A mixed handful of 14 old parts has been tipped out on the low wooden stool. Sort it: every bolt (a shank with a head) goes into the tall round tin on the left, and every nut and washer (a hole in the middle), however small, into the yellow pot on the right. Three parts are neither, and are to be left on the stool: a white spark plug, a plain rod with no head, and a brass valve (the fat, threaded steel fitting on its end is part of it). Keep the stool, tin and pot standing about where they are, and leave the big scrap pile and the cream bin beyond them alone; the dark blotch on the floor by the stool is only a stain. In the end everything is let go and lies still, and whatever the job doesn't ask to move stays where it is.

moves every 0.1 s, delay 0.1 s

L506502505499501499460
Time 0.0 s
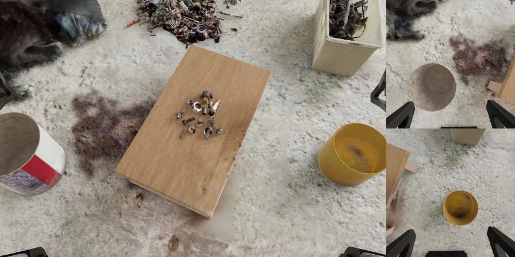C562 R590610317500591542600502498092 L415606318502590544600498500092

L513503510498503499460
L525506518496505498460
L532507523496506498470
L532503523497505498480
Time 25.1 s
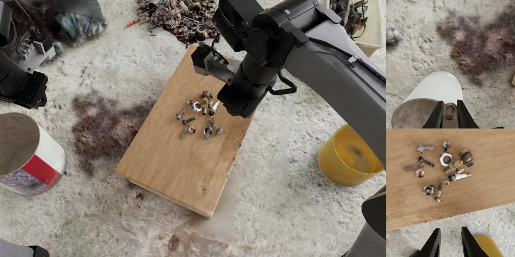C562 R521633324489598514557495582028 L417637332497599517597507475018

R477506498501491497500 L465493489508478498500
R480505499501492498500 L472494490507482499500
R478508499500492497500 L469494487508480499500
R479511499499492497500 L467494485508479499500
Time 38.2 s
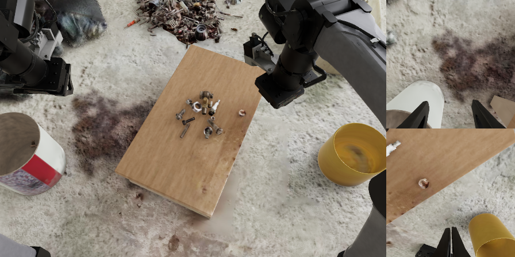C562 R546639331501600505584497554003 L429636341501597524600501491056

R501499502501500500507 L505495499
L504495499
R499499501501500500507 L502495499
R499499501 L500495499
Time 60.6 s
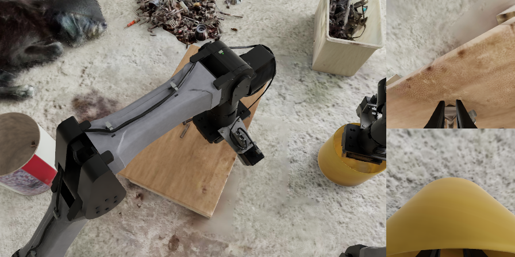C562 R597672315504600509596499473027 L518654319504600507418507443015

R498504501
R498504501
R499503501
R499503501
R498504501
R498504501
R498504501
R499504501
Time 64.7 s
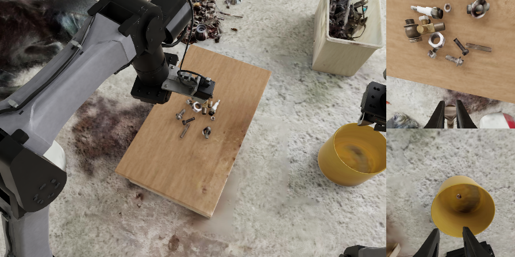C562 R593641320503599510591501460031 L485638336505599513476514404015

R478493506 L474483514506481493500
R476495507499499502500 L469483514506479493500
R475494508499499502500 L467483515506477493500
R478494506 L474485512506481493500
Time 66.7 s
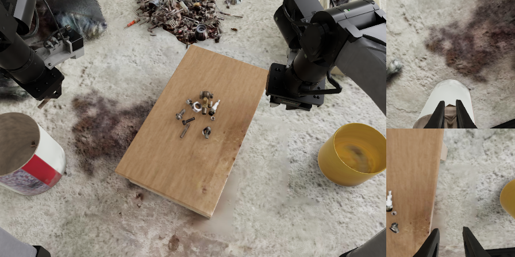C562 R544637330495599514598508480031 L426635337498599515581511442015

R466496492498498502500 L462491491510471495500
R465496490498498502500 L462492491510471496500
R465496489498499502500 L463493490510471496500
R465496488498499502500 L465494488510471496500
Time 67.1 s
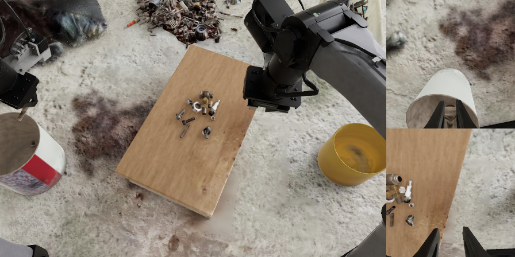C562 R533636327493599514598509484031 L413636331496599516594509466015

R466497487498499502500 L466494487510471496500
R467499487497499502500 L467494486511471497500
R467501486497499501500 L468495486511471497500
R470509490495501500500 L474509490511471497500
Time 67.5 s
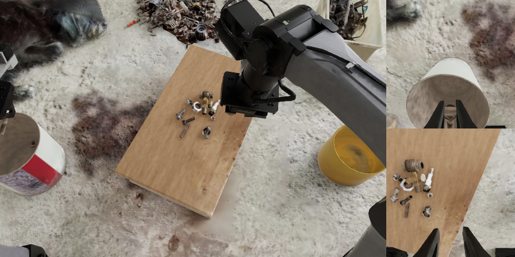C562 R523636325491599513599511488031 L404637325494599516599507490015

R474515492493502498500 L480520495511472497500
R483513495493503498500 L488518501510479498500
R489511496494504498500 L491516508511483498500
R493507495495503498500 L492511512513485500500
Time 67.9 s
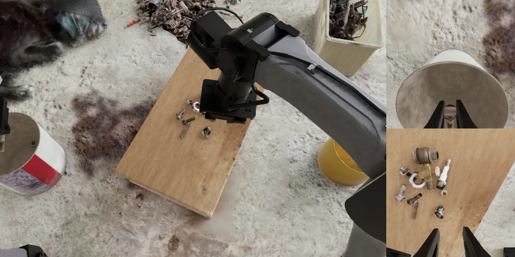C562 R515642323493599509599508487031 L400645320494599514599504514015

R493506495495503498500 L493513511512487500500
R494506495495502498500 L494510510511488500500
R495506494495502498500 L494505511512490500500
R497504493496501498500 L494503511511491501500
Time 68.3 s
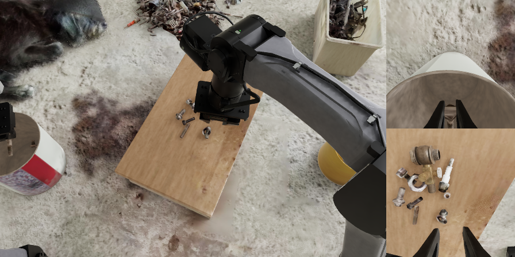C562 R514644324495600507599506485031 L399651320494599515597503523015

R497501493497501499500 L495500509510493501500
R497501494497501499500 L495499509510494501500
R497502494497501499500 L495500508510494501500
R497503494496501498500 L495503506509494501500
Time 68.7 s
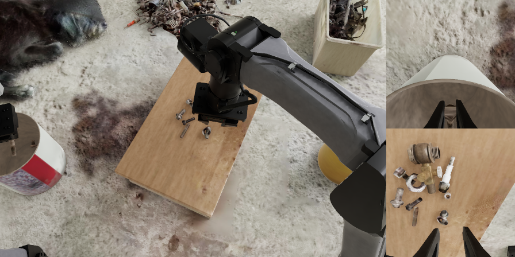C562 R513645324495600506599506484031 L399654321493598516596502527015

R496504494496501498500 L496503506509494501500
R497502494496501499500 L495499507509494501500
R498501494497501499500 L495496508509495501500
R499499494497501499500 L495493508509496501500
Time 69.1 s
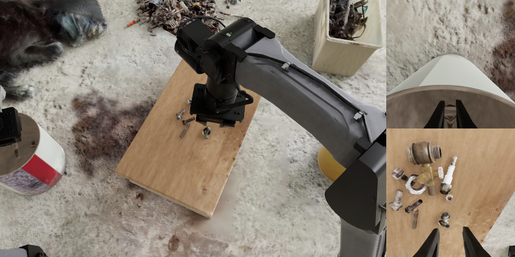C562 R512646324496600505599505484031 L399656321493598516596501529015

R499499494 L495493507509497501500
R499499494 L495494507509497501500
R499500493497500499500 L496494507508497501500
R499500493497500499500 L496494506508497501500
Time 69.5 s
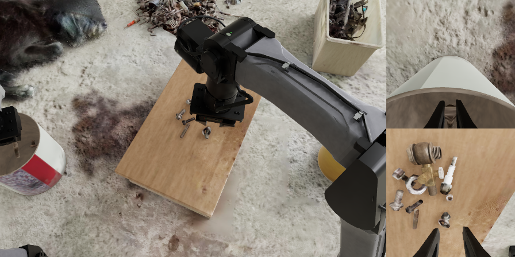C562 R512646324496600505599504484031 L399656321493598517596501530015

R499500494 L496494506508497501500
R500500495 L496494506508497501500
R500499495 L496494506508497501500
R499500495 L496494506508497501500
R499500496 L496494506508497501500
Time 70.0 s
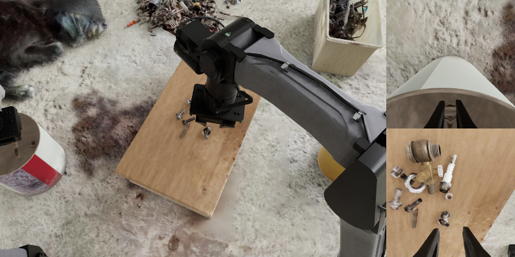C562 R512646323497600504599504484031 L399656321493598518595501530015

R499499496 L496493505507497501500
R499500496 L497494505506498501500
R499500495 L499497504504499500500
R499500495 L500500502
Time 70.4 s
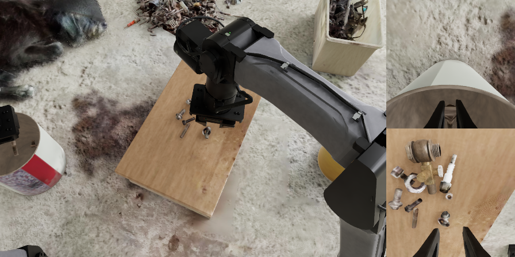C562 R512646323497600504599504484031 L398655322491597522595501532015

R500500495
R500500495
R499500495 L500499502
R499500495 L500499502
R499500495
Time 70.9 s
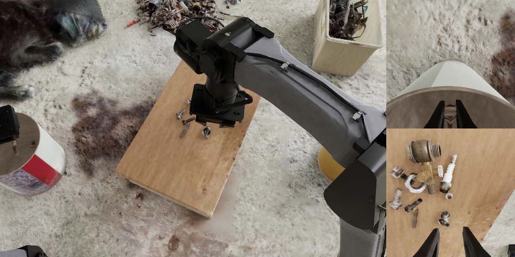C562 R512646323497600504599504484031 L398655322491597523595501532015

R499500495
R499500495
R499500496
R500500497
hold
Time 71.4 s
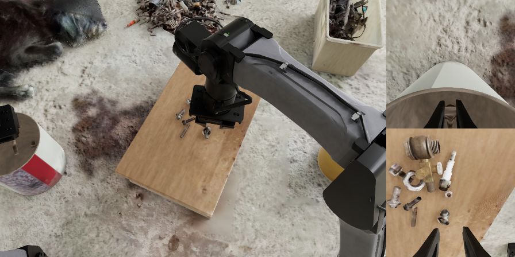C562 R512646322497600504599503484031 L398655322492597524595500532015

hold
hold
R498500499499500500505 L500503499
R496501498500500500505 L500506500
R494501498 L500507500
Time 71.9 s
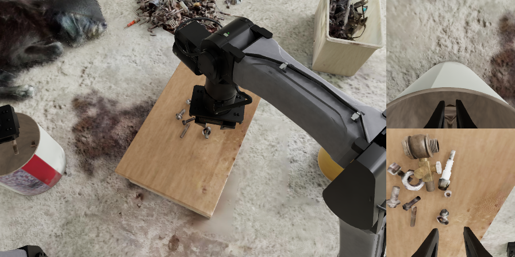C562 R512646322498600503599503484035 L398656322492597524595500532015

R493502497 L500507501
R493502498 L500508501
R494502499 L500508501
R495504501499501501500 L500509502
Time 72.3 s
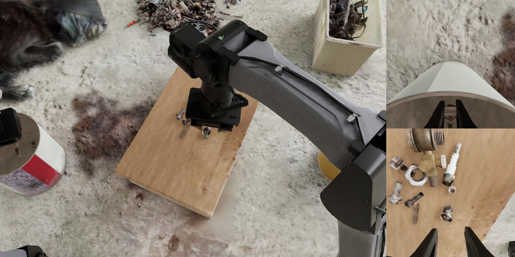C562 R511646321498600503599503484036 L398657322492597524595500532015

R496505502 L499509503
R497505502499501500500 L499508502
R498505502 L500510502
R498506502499500499500 L500511502
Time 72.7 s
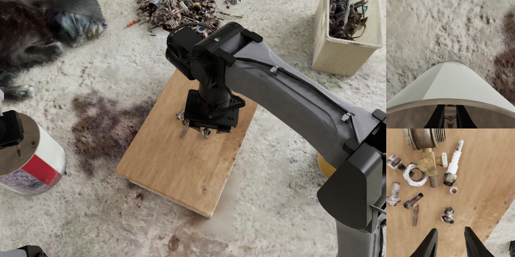C562 R510648321499600501599502483036 L398659322491597525595500532015

R499505502 L500511501
R499506502 L500512501
R499506501499500499500 L500513501
R499506501 L500513502
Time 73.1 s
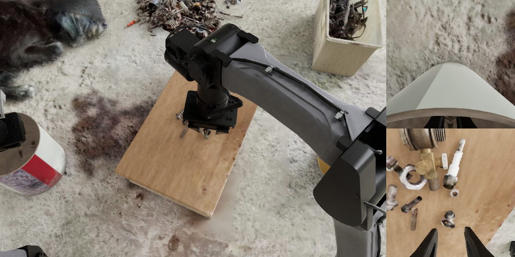C562 R510649321499600501599501483036 L398661322491596525595500532015

R499508501 L500514502
R499508501499500499500 L500514502
R499507501 L500515501
R499508501498500499500 L500516500497500499500
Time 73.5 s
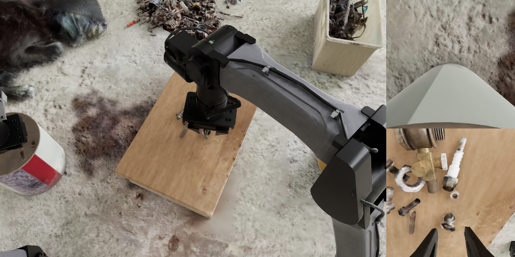C562 R510651321500600499599499483036 L398663322491596526595500532015

R499508500 L500517501497500499500
R499507500 L500517501497500499500
R499504501 L500514501
R499504501 L500511500
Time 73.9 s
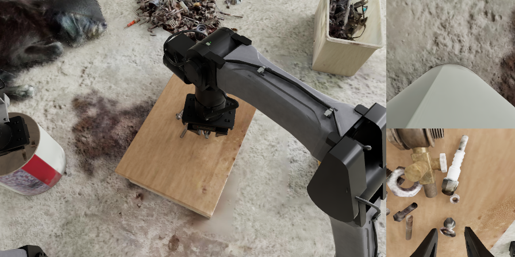C562 R510652321502600498599498483036 L398666322491596526595500533015

R499504501 L500509500
R499504501 L500509500
R499504501 L501509499497500499500
R499504501 L501509499497500499500
R499504501 L501509499497500499500
R499503501 L501509499497500499500
R499503501 L501509499497500500500
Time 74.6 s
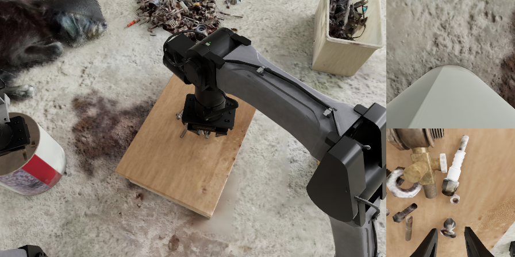C562 R510653321502600498599498483036 L398666322491596526595500533015

R500503500 L501508499497501500500
R500503500 L500505499
R501503500 L500503500
R501503499 L500503500
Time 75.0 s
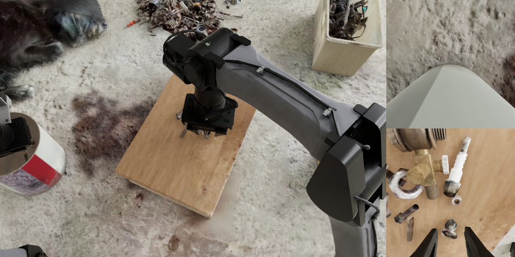C562 R509653321501600498599498483036 L398667322492597524594500533015

R501503499 L500503500
R501502499 L500503500
R501502499 L500503500
R501502499 L500503500
R501502499 L500502500
R501502499
R501502499
R501501500499500499495 L499499500500500500514
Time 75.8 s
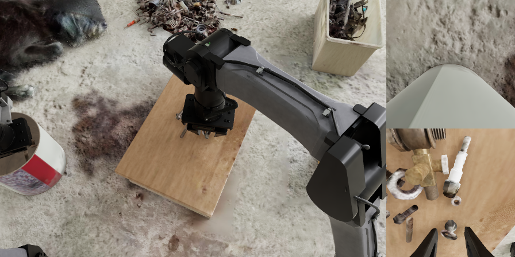C562 R510653321502600498599498483036 L398668322492597524594500533015

R500500500500500499495 L499499500500500500511
R500500500500500500493 L500500500500500500506
R500498500500500500493
R500498500500500500493
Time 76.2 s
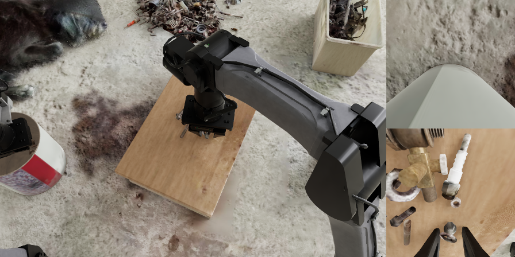C562 R510654321502600498599498483026 L398668322492597524594500533027

R500498500500500500493
R500498500500500500493
R500498500500500500493
R500498500500500500493
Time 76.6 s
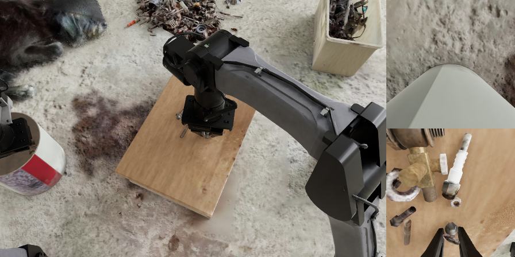C562 R510654321502600498599498483019 L398668322492597524594500533027

R500498500500500500495
R500498500500500500495
R500498500500500500506
R500498500
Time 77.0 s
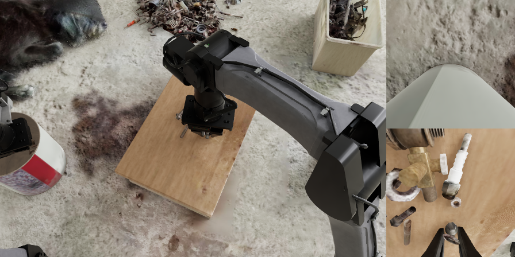C562 R510654321502600498599498483019 L398668322492597524594500533027

hold
hold
hold
hold
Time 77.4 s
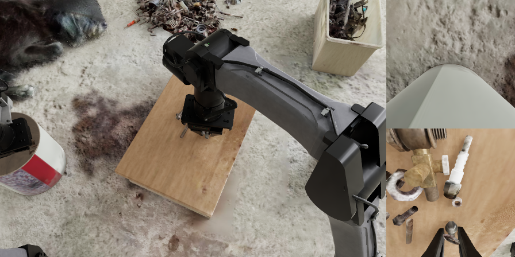C562 R509653321502600498599498483019 L398668322492597524594500533027

hold
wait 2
R500494500501499501500 L499491501
R500489500503498502500 L499482503500498500500
R501475500506496505500 L499461503500496499500
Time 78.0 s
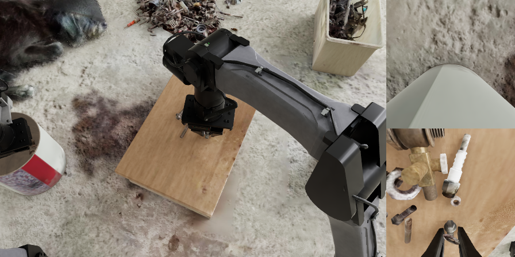C562 R510653321502600498599498483019 L398667322492597524594500533027

R502463500509494507500 L499443502500494499500
R513450503512493509500 L501430496500490497500
R525441507514494510500 L503426488499486495500
R537453510511497507500 L512436489498485494500
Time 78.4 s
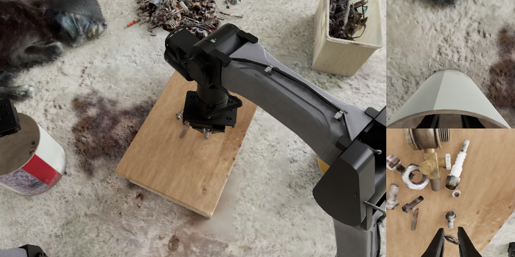C562 R510644322496600504599505487019 L396649327490596527592498538027

R548472513507500503500 L521450493497485492500
R548491511503501500500 L525466494495486491500
R545498508501500498500 L533480501494490492500
R542495506502500499500 L537492507494493492500
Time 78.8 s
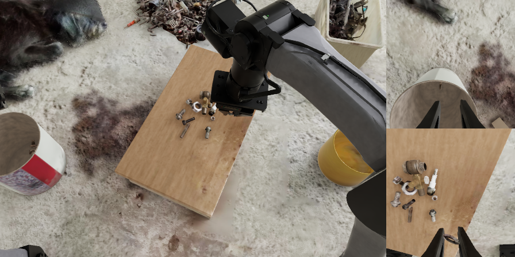C562 R524640327495600507598506483019 L401634331492595530588492548027

R542490506504501500500 L541497512494495493500
R532488503504500501500 L529498507496495494500
R532489502505500501500 L528495508497494495505
R535491501504500500500 L531494508498494495505
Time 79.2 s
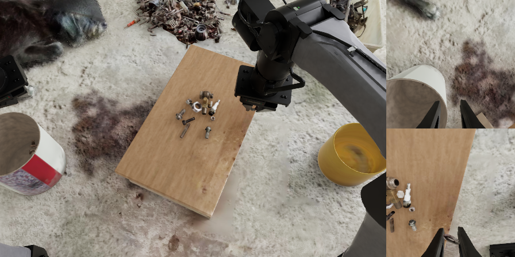C562 R535639330496600507598505479019 L411634336497596527586489549028

R542493501504501500500 L541493513498496495500
R533491503505501501500 L532495508498497496500
R532491500505500500500 L530496506497496496500
R533492499505500500500 L532496505497495495500
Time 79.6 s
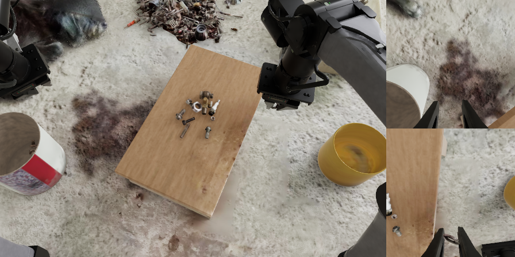C562 R546639331497600506597504474019 L422633342500596528586485549031

R539493498505501500500 L541496507497496495500
R532493500505501500500 L533497503497497496500
R532492498506501500500 L532497501496496496500
R532493496506500500500 L533497501496495496500
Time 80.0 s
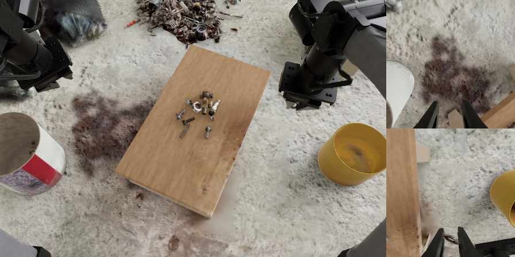C562 R557639330499600505595503470019 L433633346504596528585482550031

R538494494505501499500 L542497502496496496500
R532493498506501500500 L533499499496497497500
R530494496506500499500 L532499497496496497500
R532496492506500499500 L533499495496495496500
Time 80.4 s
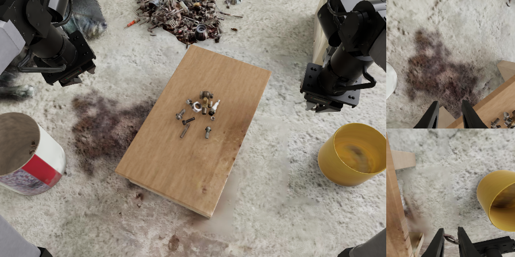C562 R567639329499600504594502466019 L445632348507596527584479550031

R538496489506502499500 L542499496496496496500
R531494494506501499500 L534499494496497497500
R529494493506501499500 L532500493495496497500
R530496490506500498500 L533501491495496497500
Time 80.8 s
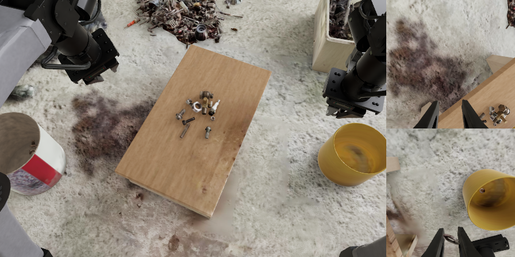C562 R577640326500600504592501462019 L457632349511596526583477551031

R536498485505501498500 L540501491495496497500
R529496489506501498500 L533501490495497498500
R527497489506500498500 L532501488495496498500
R527500486506500498500 L531501487495496498500
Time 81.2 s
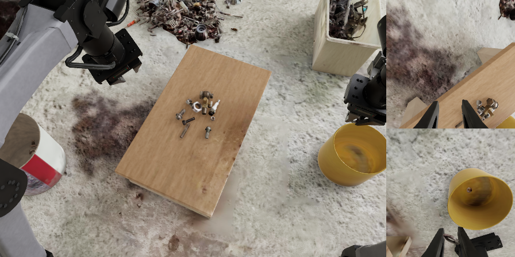C562 R586640322501600503590501457019 L469633349514596525582475551031

R533502481505501497500 L538502485495496498500
R527500486506501497500 L531502486495497498500
R517510494506495497500 L530504485494496499500
R509523499506491497500 L530505484494496499500
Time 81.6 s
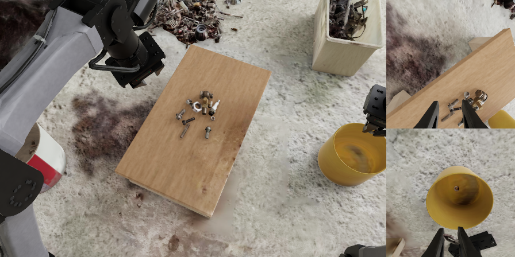C562 R595642316501600502589500454019 L480634347517596524581473552031

R508532500506489497500 L534506483494496499500
R508523504507490497500 L529506482494497500500
R509517508509491496500 L520511487493495501500
R508514510510491496500 L512515492493494502500
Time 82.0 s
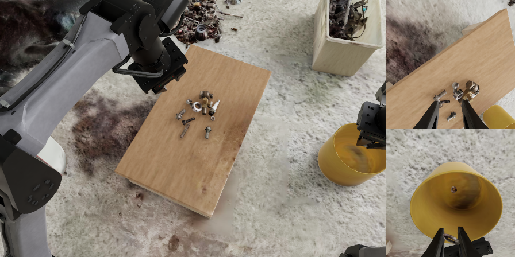C562 R595652314500600500592500462019 L491635344518596522580473553031

R506516506508492496500 L509518494492494503500
R506514506508493496500 L510517493492495504500
R506510507508494496500 L509513492493496503500
R506508506508495497500 L506510491494496503500
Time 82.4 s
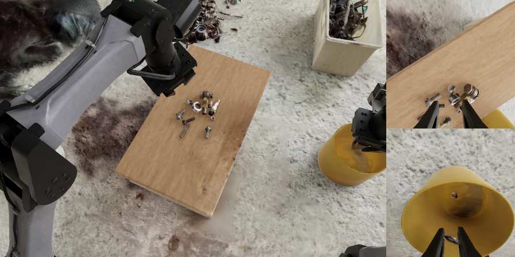C562 R595658314501600501594500467019 L495641346517597518578476557031

R506504506507496497500 L501506490495497503500
R506503505507496497500 L501506491495497503500
R506504504506496497500 L501507492495497504500
R505506502505496497500 L502509492495497504500
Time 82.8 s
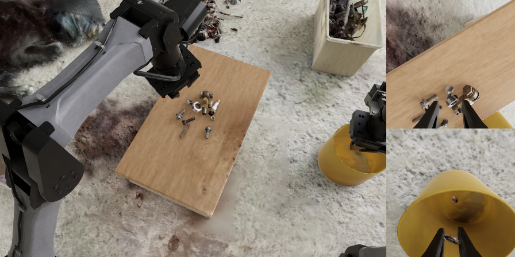C562 R595660315501600503595500470019 L496642345516597517577477560031

R505507502505496497500 L502511491494498504500
R505505502505497497500 L500509491495498504500
R505503502505497498500 L499505491496498504500
R505501503505498498500 L498502491496498503500
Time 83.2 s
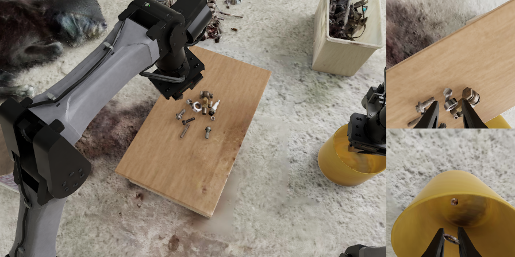C562 R595662315501600503596500472019 L497645345515598515577479561031

R505500502505498498500 L497501491496499503500
R505500502505499498500 L497502492496499503500
R505500501505499497500 L497503492496499503500
R505500501504499497500 L497504492496499503500
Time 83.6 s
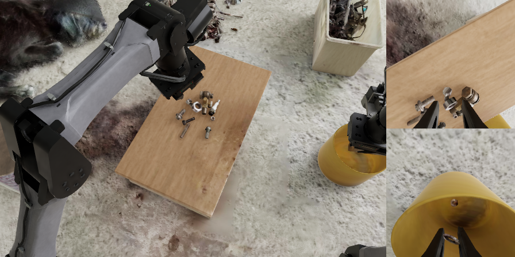C562 R595662315501600504596500472019 L498644345515598515576479561031

R505500501504499498500 L497503491496499503500
R505499502505499498500 L497503491496499503500
R505499502505499498500 L497503491496499503500
R505499501505499498500 L497503491496499503500
R505499501504499497500 L497503491496499503500
R505499501504499497500 L497503493497499503500
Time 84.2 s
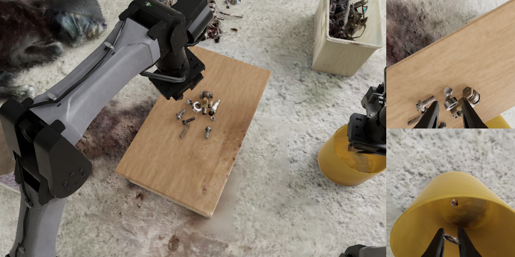C562 R595662315501600504596500472019 L497645345514598514576480562031

R505499501504499498500 L498502495498499502500
R504499501504499498500 L499501497
R504499502505499498500
R505499501504499498500
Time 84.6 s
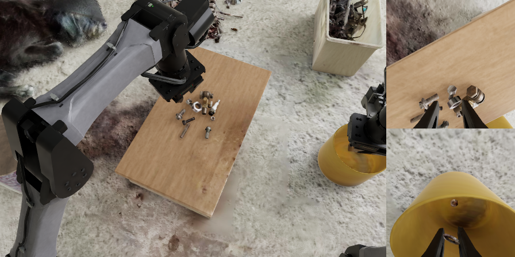C562 R595662315501600504596500472019 L497645343513598512576482562031

R505499501504499498500
R505499501504499498500
R505499501504499498500
R505499501504499498500
R504499501504499498500
R503498502504499498500
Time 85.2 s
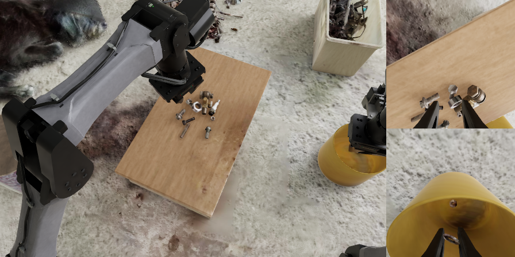C562 R596663315502600504596500472019 L497645343513598512576482563031

R502497503503499498500
R501498502
R501498501
R501498501
